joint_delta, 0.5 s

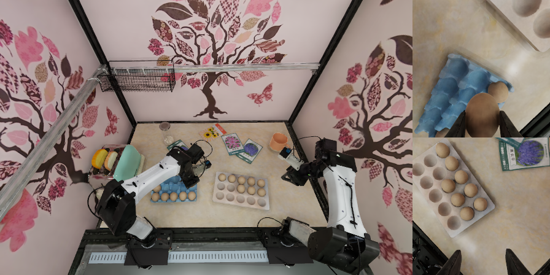R joints -21 64 67 -80 -25 -62, 211 -308 221, 33 34 -88, 70 -71 -1, 49. L joints -39 87 68 -62 1 20, 226 120 129, 11 -9 -99, -86 -51 -5, 38. Camera -131 43 888, 64 0 -77, -1 -100 -1

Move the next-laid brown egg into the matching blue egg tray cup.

R500500500500500500499 L649330348568497620495
